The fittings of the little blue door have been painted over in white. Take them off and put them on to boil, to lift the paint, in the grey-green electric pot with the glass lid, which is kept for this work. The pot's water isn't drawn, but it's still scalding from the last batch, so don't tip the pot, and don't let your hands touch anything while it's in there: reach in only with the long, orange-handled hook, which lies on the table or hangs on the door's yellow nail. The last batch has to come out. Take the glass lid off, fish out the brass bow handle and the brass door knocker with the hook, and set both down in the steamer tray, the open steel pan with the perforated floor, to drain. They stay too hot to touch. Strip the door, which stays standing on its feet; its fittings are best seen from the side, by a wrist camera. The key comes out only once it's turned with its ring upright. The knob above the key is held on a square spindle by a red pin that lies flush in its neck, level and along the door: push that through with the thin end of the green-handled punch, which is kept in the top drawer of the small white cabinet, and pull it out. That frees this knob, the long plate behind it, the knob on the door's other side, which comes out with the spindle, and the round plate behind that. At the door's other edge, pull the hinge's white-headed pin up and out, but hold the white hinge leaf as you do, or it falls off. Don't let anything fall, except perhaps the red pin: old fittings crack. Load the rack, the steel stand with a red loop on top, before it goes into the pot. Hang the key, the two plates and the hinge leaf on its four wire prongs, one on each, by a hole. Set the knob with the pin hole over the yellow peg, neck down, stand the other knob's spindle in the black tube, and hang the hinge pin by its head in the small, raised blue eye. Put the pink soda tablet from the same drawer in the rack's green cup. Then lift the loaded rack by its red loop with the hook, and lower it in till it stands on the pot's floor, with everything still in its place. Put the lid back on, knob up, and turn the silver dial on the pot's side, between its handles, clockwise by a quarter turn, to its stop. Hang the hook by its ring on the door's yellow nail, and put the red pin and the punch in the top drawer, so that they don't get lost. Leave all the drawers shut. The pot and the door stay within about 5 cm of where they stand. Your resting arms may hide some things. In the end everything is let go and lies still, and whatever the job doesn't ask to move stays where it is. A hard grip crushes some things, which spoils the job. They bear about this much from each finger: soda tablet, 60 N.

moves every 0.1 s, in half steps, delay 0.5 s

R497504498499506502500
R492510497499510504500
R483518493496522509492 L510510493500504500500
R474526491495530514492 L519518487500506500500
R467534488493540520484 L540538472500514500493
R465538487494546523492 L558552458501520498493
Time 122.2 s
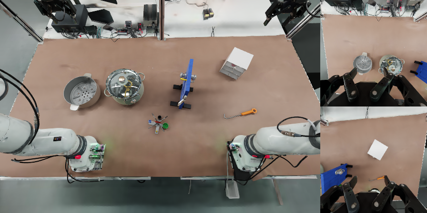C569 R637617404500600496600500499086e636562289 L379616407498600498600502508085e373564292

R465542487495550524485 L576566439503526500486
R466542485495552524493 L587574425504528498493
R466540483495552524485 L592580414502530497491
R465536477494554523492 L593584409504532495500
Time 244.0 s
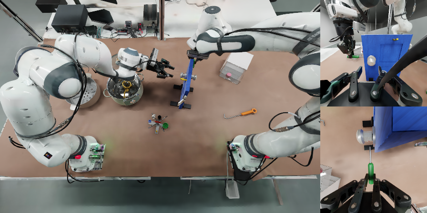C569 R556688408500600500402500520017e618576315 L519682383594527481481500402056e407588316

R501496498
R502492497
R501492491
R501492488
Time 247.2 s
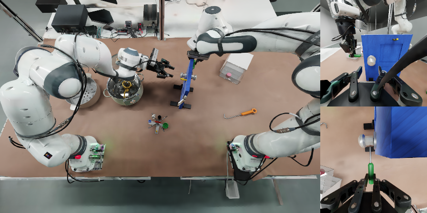C569 R556687405501600499402501520017e618575313 L519682383594527481481500402056e407588316

R500500497
R499500494
R499500492
R498500489
R499500487
R498500486
R499500484
R497500480
R496500478
R496500478
R499500484
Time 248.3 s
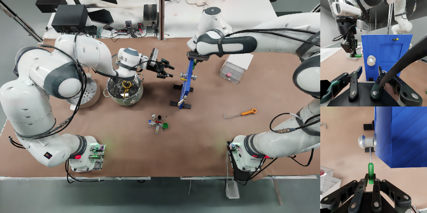C569 R555687404500600500402500519017e619574312 L519682383594527481481500402056e407588316

R500500490
R499500494
hold
hold
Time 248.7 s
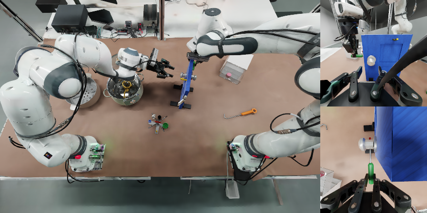C569 R555687402500600500402500519017e619573311 L519682383594527481481500402056e407588316

hold
R500500503
R501500508
R504500515
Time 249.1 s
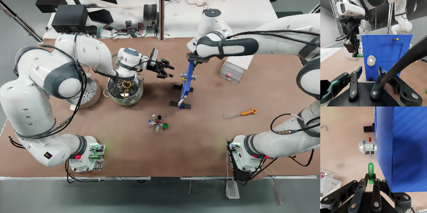C569 R555687401500600500402500519017e619573310 L519682383594527481481500402056e407588316

R505500521
R504500528
R505500534
R512500545
R516502556
R531504562498502499490
R542504568498506499490
R554500551497518498490
R557496534496526499490
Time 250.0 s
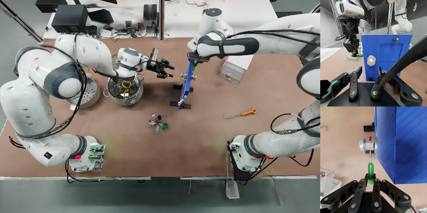C569 R556686402500600500402500520017e619573310 L519682383594527481481500402056e407588316

R564490514496538499490
R570482502496546499490
R580474489497552498490
R588470480498554496490
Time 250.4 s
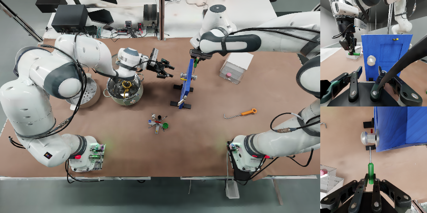C569 R561685408499600501403499525017e620573311 L519682383594527481481500402056e407588316

R592472475498554496490
R592474472498554496490
R590480474497554498490
R589484476498554499490
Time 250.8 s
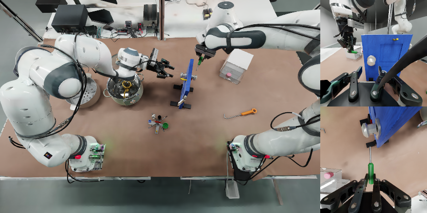C569 R569684411498600500410498543017e623572311 L519682383594527481481500402056e407588316

R591490477498554499490
R590492478498554499490
R587496479500552500490
R585498482500552500490
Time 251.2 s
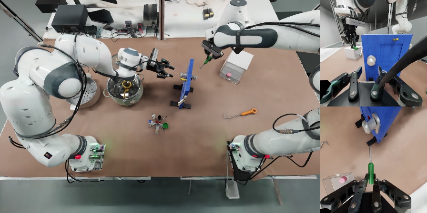C569 R582680408499600501426499567017e626569305 L519682383594527481481500402056e407588316

R583504484501552498490
R582506485503554500490
R581510487503554500490
R581512487502554501490
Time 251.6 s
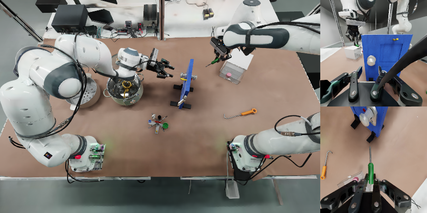C569 R595679405500600499448501586017e629566299 L519682383594527481481500402056e407588316

R581516487502552501490
R581518490502552501490
R580522489503554500490
R579524490503554500490
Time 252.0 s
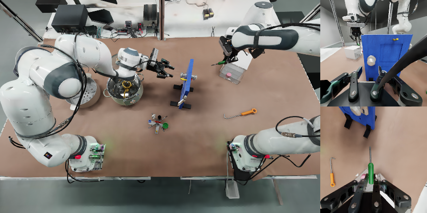C569 R608680402500600499474501597017e631564295 L519682383594527481481500402056e407588316

R577526489501554498490
R577528489501552498490
R573526491501548498490
R568524495503546500490
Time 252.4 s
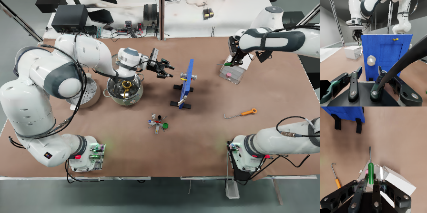C569 R621684399500600499503501600017e633563293 L519682383594527481481500402056e407588316

R553518499503536500490
R540514502503528500490
R524506505500516500490
R511502508500508500490
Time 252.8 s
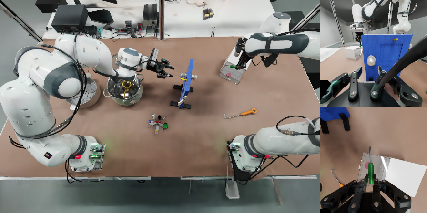C569 R632689397500600499531501595017e635563293 L519682383594527481481500402056e407588316

R505500511
R503498512
R505498511
R505498511
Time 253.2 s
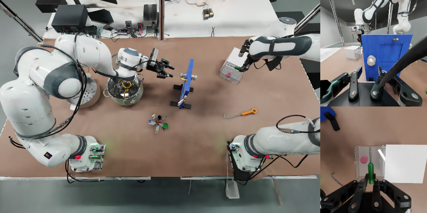C569 R640692395500600500549500587017e636563293 L519682383594527481481500402056e407588316

R505498511
R505498511
R505498511
R503498512
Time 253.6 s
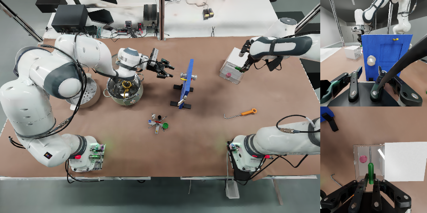C569 R641692395500600499551501586017e636563293 L519682383594527481481500402056e407588316

R502498511
R499500512
R499500509
R499500509
R499500509
R499500509
R499500509
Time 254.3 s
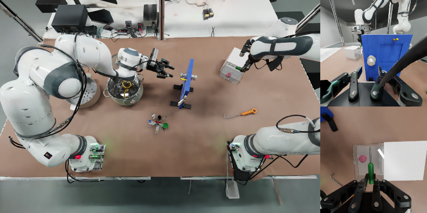C569 R642692395500600500552500586017e636563293 L519682383594527481481500402056e407588316

R499500509
R498502506
R499504504
R500506503
R500506503
R500506503
R500506503
R500506503
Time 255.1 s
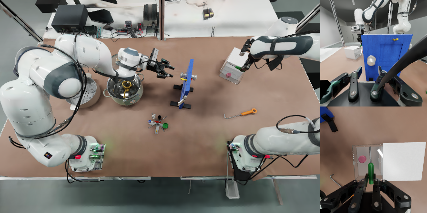C569 R641691396500600500551500586017e636563293 L519682383594527481481500402056e407588316

R500504503
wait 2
R502510501
R501522498
R501540498
R502550501
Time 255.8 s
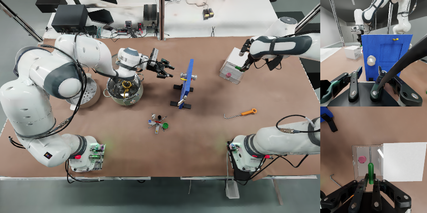C569 R641692396500600500551500586017e636563294 L519682383594527481481500402056e407588316

R502544501
R501542498
R501536498
R501530498
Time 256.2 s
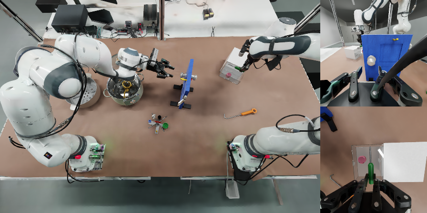C569 R641694396500600499551501586017e636564295 L519682383594527481481500402056e407588316

R501520496
R501518496
R502516494
R502516494
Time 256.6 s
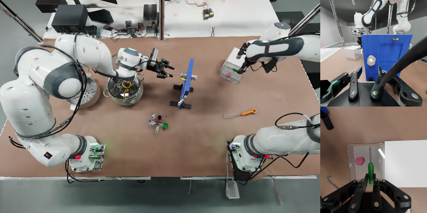C569 R641700396500600498551502586017e637565299 L519682383594527481481500402056e407588316

R502518494
R500520493
R500516493
R500512493
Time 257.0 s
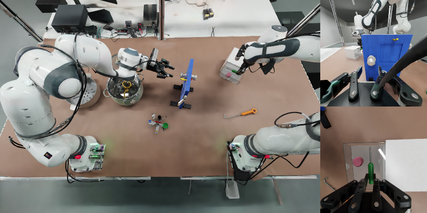C569 R641704397499600498551502586017e637566302 L519682383594527481481500402056e407588316

R500506493
R500502493
R502500494
R502500494
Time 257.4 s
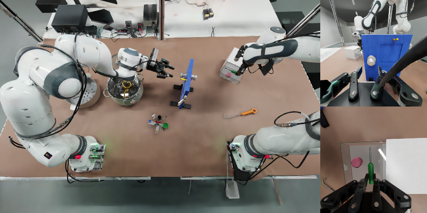C569 R641706397499600498551502586017e637567303 L519682383594527481481500402056e407588316

R501500491
R501500491
R501500491
R501500491
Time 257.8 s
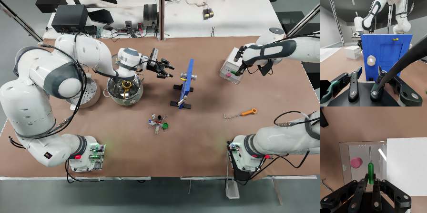C569 R641707397499600498551502586017e637568304 L519682383594527481481500402056e407588316

R503498492
R503498492
R502496494
R502496494
R502496494
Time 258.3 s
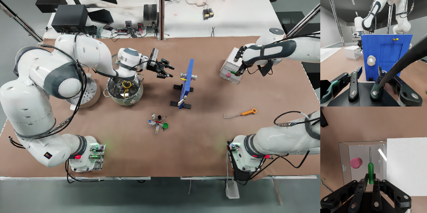C569 R641707397499600499551501586017e637568304 L519682383594527481481500402056e407588316

R502496494
R502496494
R502496494
R500496493
R500496493
R500496493
R502496494
R502496494
R502496494
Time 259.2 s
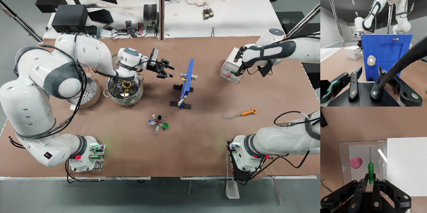C569 R641708397499600500551501586017e637567304 L519682383594527481481500402056e407588316

R501496496
R501496496
R501496496
R502496497500500500514
R502496497500500500510
R501496498500500500510
R502494501
R500494503
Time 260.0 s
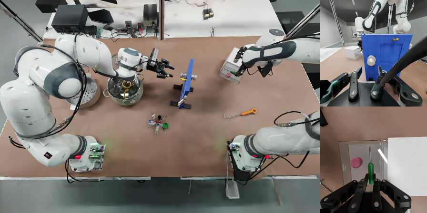C569 R641708396500600500551500586017e637567304 L519682383594527481481500402056e407588316

R500494503
R500494503
R500494503
R500494503
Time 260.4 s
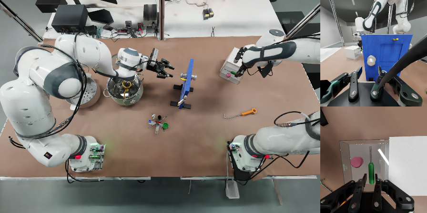C569 R641708396500600499551501586028e637567303 L519682383594527481481500402056e407588316

R500494503
R502496501
R502484501
R500470500
R501448498
R501428496
R500428497
R498436499497504500500
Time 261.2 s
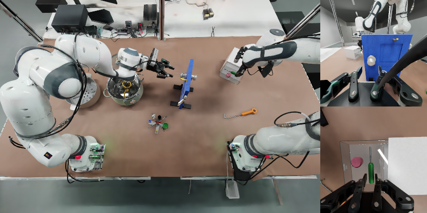C569 R641707396500600500551500586027e637567303 L519682383594527481481500402056e407588316

R497454500494514501500
R493470503492522501500
R488484506488534503500
R484490508485542504500
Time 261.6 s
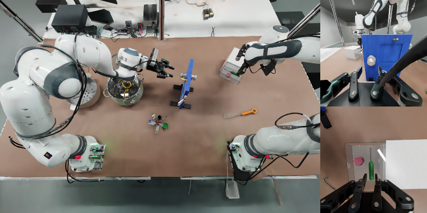C569 R641700396500600501551499586027e637565299 L519682383594527481481500402056e407588316

R477494511484548505500
R472500514483550507500
R470504518484552508500
R468510521481552509500
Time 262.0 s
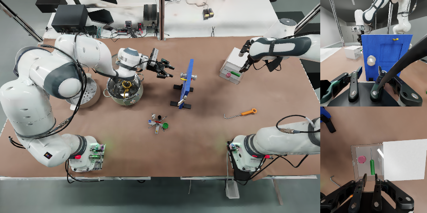C569 R641693395500600500556500583027e636563293 L519682383594527481481500402056e407588316

R466514523481554509500
R465516524480554508500
R465516524480554508510
R465516524480552508510
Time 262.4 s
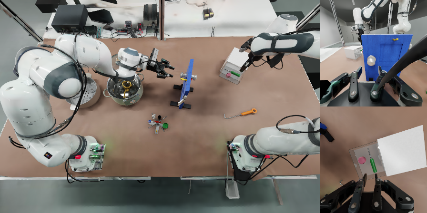C569 R640690394499600494574504567027e636563294 L519682383594527481481500402056e407588316

R467514525478552506514
R467514525479554505505
R467512525478554504510
R467512525478554504505
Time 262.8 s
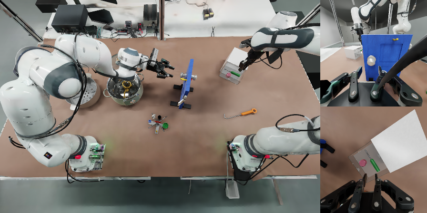C569 R638689393496599488589509545028e636564296 L519682383594527481481500402056e407588316

R465512524478552504505
R467512525476552502500
R466514523477552501500
R465514524476550500500
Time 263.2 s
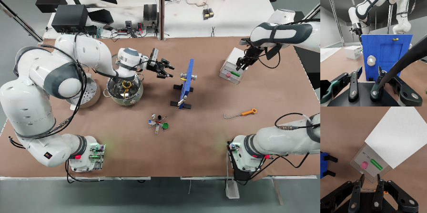C569 R635689394493598481597511520042e636566300 L519682383594527481481500402056e407588316

R465514524476550500500
R465512524476550500500
R467512525477548501500
R468512524477544501500
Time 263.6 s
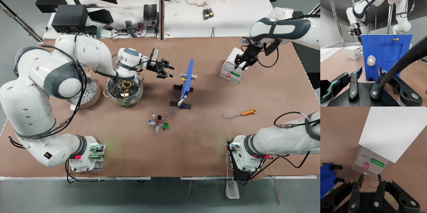C569 R633688394489596475599510493047e636567304 L519682383594527481481500402056e407588316

R471514523482534502500
R474514523485528504500
R476514522489518505500
R479512519491512506500
